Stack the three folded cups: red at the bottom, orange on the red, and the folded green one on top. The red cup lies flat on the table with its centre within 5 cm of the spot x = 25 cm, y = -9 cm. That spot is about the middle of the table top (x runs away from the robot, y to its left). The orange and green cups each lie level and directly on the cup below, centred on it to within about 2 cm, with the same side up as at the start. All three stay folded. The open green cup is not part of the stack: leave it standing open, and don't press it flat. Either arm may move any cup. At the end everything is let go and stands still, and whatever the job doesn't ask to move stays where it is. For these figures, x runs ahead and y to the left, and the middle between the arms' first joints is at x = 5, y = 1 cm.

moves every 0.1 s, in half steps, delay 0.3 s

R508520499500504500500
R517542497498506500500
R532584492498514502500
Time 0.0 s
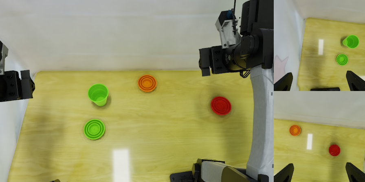C563 R555632335494588547599500513093 L419634316497590544599497513092

R547608486498520500500
R555630480496522501500
R557638478496522501500
R557642478494524501500
R555640478494522501500
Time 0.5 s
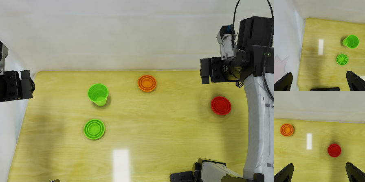C563 R560649335497589545600500506093 L419634316497590544599497513092

R552630481496520501500
R550624481496520499500
R537604485494514501500
R529588485492512501500
R522560490494508501500
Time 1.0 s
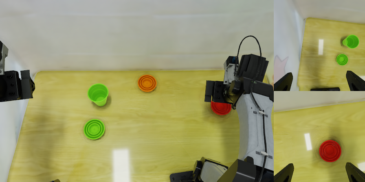C563 R573679332505590543599501488093 L419634316497590543599497513092

R518544491496506499500
R515530495
R513522496
R509514496
R505508497
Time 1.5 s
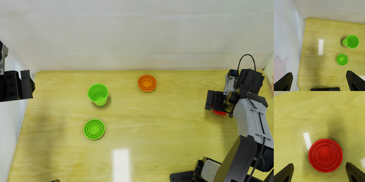C563 R578695330507591540598501480093 L419634316497590543599497513092

R504504499
R504502499
R504502499
R504502499
R504502499
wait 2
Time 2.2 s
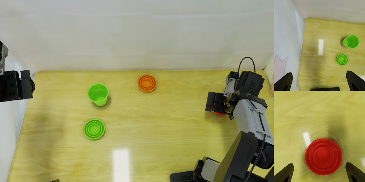C563 R579696330507591540598501480093 L419634316497590543599497513092

hold
hold
R507512505
R513524508
R511532508
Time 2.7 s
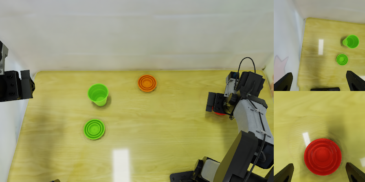C563 R579697330507591540598501480093 L419634316497590543599497513092

R503532505
R501526506
R499520504
R497512504
R498504502
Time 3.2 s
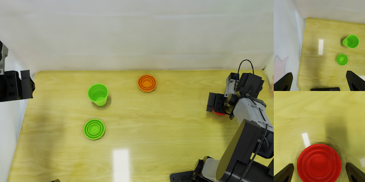C563 R581701332508591540598500480093 L419634316497590543599497513092

R498500502500500500494
R498500502500500500494
R498500502500500500488
R498500502500500502488
R496480499500500502488
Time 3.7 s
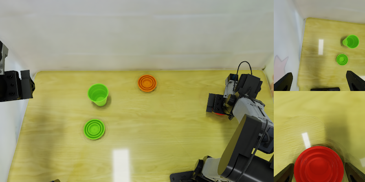C563 R582704332508592539598500480089 L419634316497590543599497513092

R492460499500500500488
R455442490502488500488
R425428488507476497494
R388432488513464496494
R368454476513460498494
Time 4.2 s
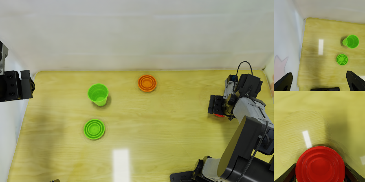C563 R580703329506593536598501480077 L419634316497590543599497513092

R355480459506460501504
R355492451502462502500
R356494451502466502500
R360494452502468502500
R372498454500476502500
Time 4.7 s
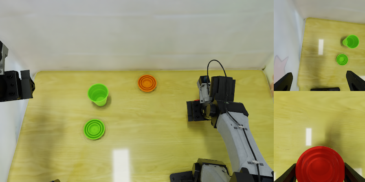C563 R553694323495592540599500513077 L419634316497590543599497513092

R386500459500480500500
R414504468500490500500
R434502482502494500500
R454500494506500503500
R462500499506500503500
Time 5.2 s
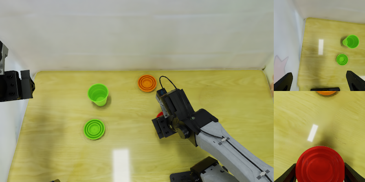C563 R524695313483592535590500544077 L419634316497590543599497513092

R475502502
R486506499
R494502501
hold
hold
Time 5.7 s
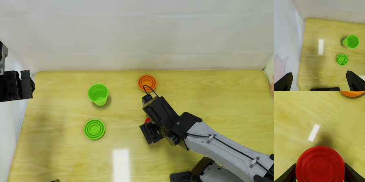C563 R515697310481592534587500549077 L419634316497590543599497513092

hold
hold
hold
hold
hold
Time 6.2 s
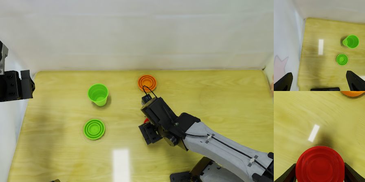C563 R514698310481592535588500548077 L419634316497590543599497513092

hold
R494510499
R489522496
R493530493
R501534492
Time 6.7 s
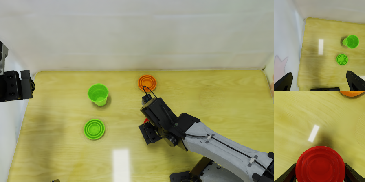C563 R514698310481591536588500547077 L419634316497590543599497513092

R503526496
R505522497
R505514497498500498516
R503510496498500498516
R502482498498500500510
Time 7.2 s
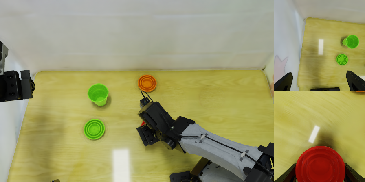C563 R512703310480591537588500547077 L419634316497590543599497513092

R502460498
R482420521506510503500
R451382554521518510500
R422398593528532511500
R411436620531542510500
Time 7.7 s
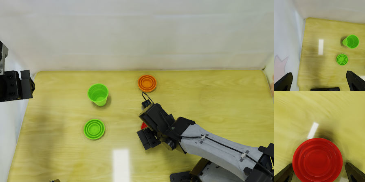C563 R515702308484593533588498547091 L419634316497590543599497513092

R443474644528548505500
R479484659530550505500
R530484656530548505500
R566490647528546503500
R571504611522536502500
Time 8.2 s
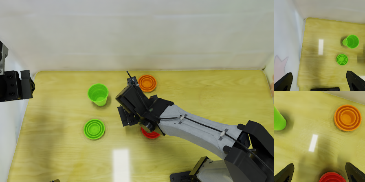C563 R499690325485586549595498532091 L419634316497590543599497513092

R556516584518526499500
R538528548511516496500
R532542522503512492500
R525542507499508492500
R520534504497506493500
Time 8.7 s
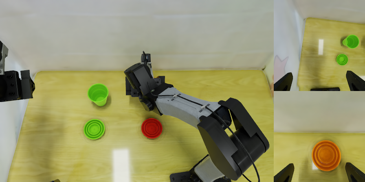C563 R507690353497573569600502502091 L419634316497590543599497513092

R518522503497504495500
R516516503497504495500
R516512503
R514512503
R514510503
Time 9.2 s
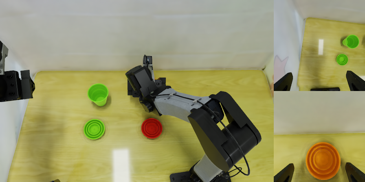C563 R508695354500572570600501499091 L419634316497590543599497513092

R514510503
R512508502
R508506501
R504504501
hold
hold
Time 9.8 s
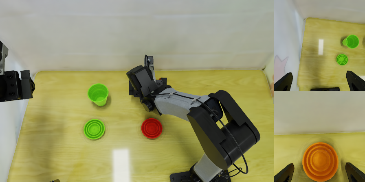C563 R510696355502572569600499497091 L419634316497590543599497513092

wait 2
R501512506
R499524514
R499532516
R497532514
R496524511
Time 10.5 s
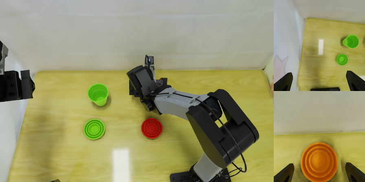C563 R510697355503572569600499497091 L419634316497590543599497513092

R494518509
R495510505
R493502503
R491498502502496502494
R491498502502496502494
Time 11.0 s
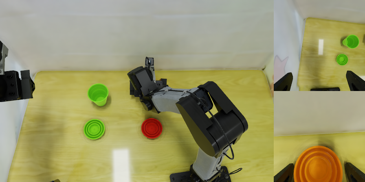C563 R511703358504573569600499495091 L419634316497590543599497513092

R494500501500496500488 L513520498500504500500
R494500499500496500488 L525540495500506500500
R495478495500494500488 L553580487500512502500
R496456491500492500488 L574602483502518502500
R498440443500478502494 L586622475500520502500
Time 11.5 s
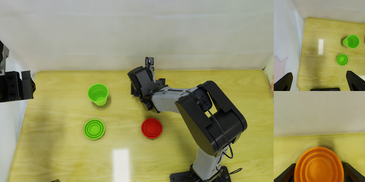C563 R511703358504572569600499495080 L419637316498590543599497512092

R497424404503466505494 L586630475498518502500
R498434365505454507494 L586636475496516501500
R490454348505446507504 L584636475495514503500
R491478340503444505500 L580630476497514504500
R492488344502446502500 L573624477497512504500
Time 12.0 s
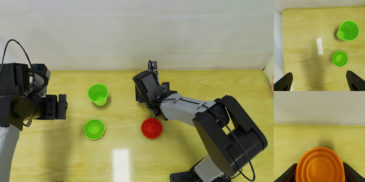C563 R514698350501574567600497502077 L435659314504590543600497497092

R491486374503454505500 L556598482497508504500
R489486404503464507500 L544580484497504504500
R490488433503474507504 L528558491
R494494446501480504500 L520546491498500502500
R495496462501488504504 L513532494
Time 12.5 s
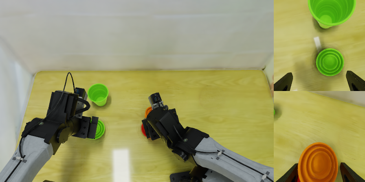C563 R515693316476573564593498537072 L454688310510591541598498480092

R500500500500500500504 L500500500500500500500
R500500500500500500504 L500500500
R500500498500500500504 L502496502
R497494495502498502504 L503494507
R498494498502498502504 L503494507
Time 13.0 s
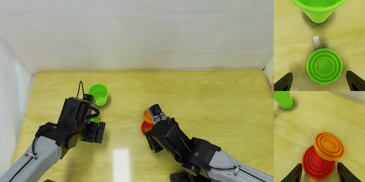C563 R515693308468572561588499547062 L457695309510591539598498478092

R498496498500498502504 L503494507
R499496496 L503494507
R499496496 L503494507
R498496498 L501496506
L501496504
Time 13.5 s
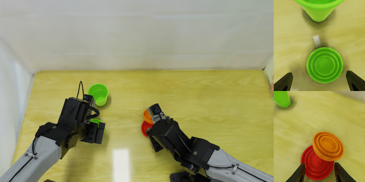C563 R515693309469573561588498547052 L457695308510592539598498478092

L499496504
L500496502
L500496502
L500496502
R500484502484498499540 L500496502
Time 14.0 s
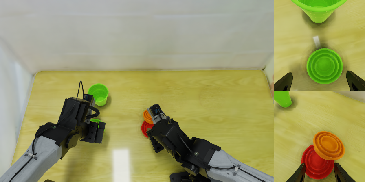C563 R515693308468573561588499547052 L457695309510591540598498478092

R499472504468494498540 L500498502
R487450524455490504521
R477448534448484509500
R474464540441478509500
R472474542441474511500
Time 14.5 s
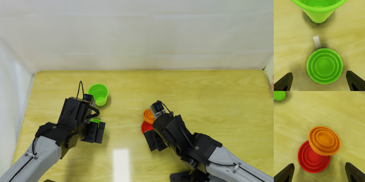C563 R518693308472579554589500546091 L457695309510591540598498478092

R471482546445474514500
R472486550448476515500
R476494542457478512500
R479498539467482512500
R481502527482486511500
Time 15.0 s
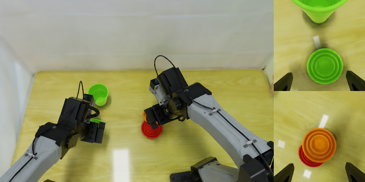C563 R519689316474596508588520544092 L457695309510591540598499479092

R484504521494492511500
R488500512499496508500
R492498511501498506500
R494498511
R494498511
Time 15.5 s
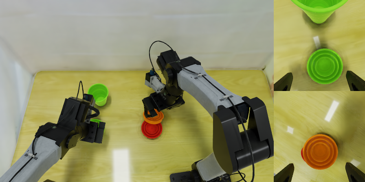C563 R517691321471595487583532546092 L457695309510591540598498479092

R494498511
R494498511
R494496509
R495496507
R497498506
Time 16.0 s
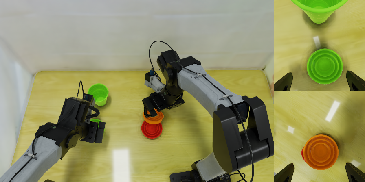C563 R516691321470595486582533546092 L457695309510591540598498479092

hold
hold
hold
hold
R496518501496500499500
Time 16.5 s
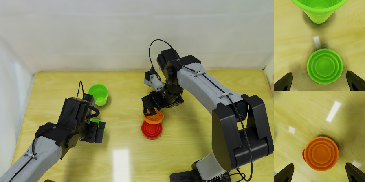C563 R516690322469594486582534546092 L457695309510591540598498479092

R489538502492500499500
R489548494492500499500
R489546484492500499500
R493538472492502499500
R494536466489502496500
R498526469491502496500
R499520473491502496500
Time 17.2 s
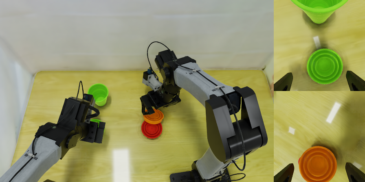C563 R514696325468594487582534547092 L457695309510591540598498479092

R500514476492502497500
R500514476492502497500
R500514476492502497500
R500514476492502497500
R501510482494502497494
R502504490496502497494
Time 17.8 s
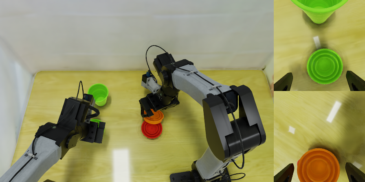C563 R514698323469594485582534546092 L457695309510591540598498479092

R501502496498502500488
R500500498500500500488
R500500498500500500488
R500500500500500500488
R500500500500500500494
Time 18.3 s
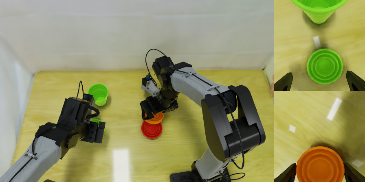C563 R514700321470594483583535544082 L457695309510591540598498479092

R500500500500500500494
R500480498502498498494
R500458498506498499504
R500442490531494498500
R498430487558492496500
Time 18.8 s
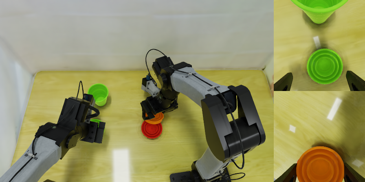C563 R514700321470594483583535544078 L457695309510591540598498479092

R502444470571492493500
R508470459571494489500
R515496462557500486500
R521506475549504487500
R521508496535510488500
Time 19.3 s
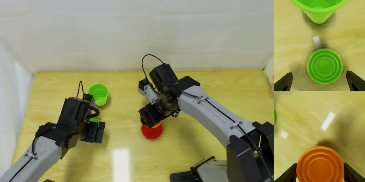C563 R511691314469595506578522559078 L457695309510591540598498479092

R519510506522510490500
R516502515514512492500
R512496514509508496500
R508492514509506498500
R506492513508504499500
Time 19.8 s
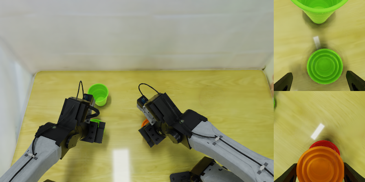C563 R512693307472592527576504564078 L457695309510591540598498479092

R506492513508504499500
R504490513508504499500
R504490511506504499500
R502494509
R501494506
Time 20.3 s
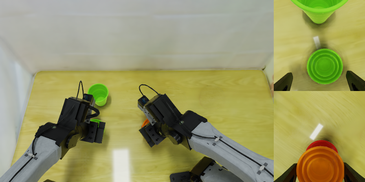C563 R513693308473592529578502563078 L457695309510591540598498479092

R499496504
R499496504
R498496502
R498496502
R498496502
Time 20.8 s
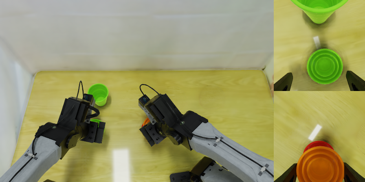C563 R513693308475591532578500562078 L457695309510591540598498479092

hold
R498496502
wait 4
R495508503 L512514500
R491520504 L524528500
R494530501 L520544500
R504546491495500495500 L505562493491498504500
R509550483491498492500 L493564484486496508500
R512548482492498490500 L490562476484498507500
R512538482493498493516 L491550474487498506500
R512532482493498493516 L491540472489500506500
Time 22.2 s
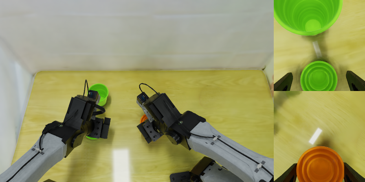C563 R511693311471589535579501561078 L462696314513588546597498478092

R511510484493498493510 L489536472489500506494
R511490484493498493500 L491536472489500506494
R518444489495506495500 L491536472489500504488
R520398504502514500500 L491536472487500504488
R551392520506522503500 L492506476489500504488
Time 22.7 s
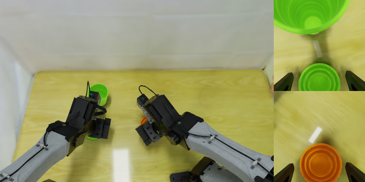C563 R512696310474591533579501561092 L462699315511589545598498478089

R586412528506528503500 L496470487494500501488
R621452526502530500500 L509416496498510502488
R630476524500522500500 L526366513505518497488
R629494520498516500500 L571346546516524491494
R625500519498510500500 L603358558518530489494
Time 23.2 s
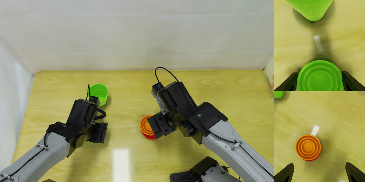C563 R521679311479591536587500550092 L460702310509592538598500478076

R616502519498504502500 L634414545511532494494
R612504521498502502500 L650458536505528497504
R580504517497494504500 L658482513503526496500
R552504514499488504500 L658480501505522495500
R520500512503484505500 L649480487507518495500
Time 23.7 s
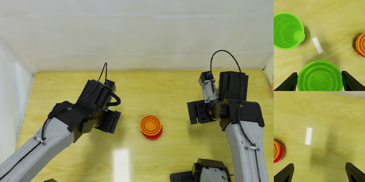C563 R557676318494591541598499518092 L476680314515592536592500461076

R501500508503484505500 L640484479507516493500
R491502506503486505500 L600504486505510495500
R491502506501490504500 L570518495505506495500
R491502504501492504500 L535522507505504497500
R491502504501492504500 L519522508505504497500
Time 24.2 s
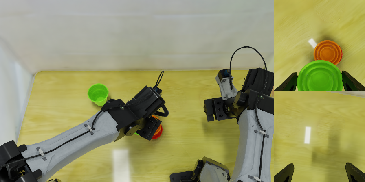C563 R567676319494592539599499517092 L507682309522592532582501442076

R493502505501494504500 L505522505
R495502503 L496528499
L496522499
L496514499
L498508500
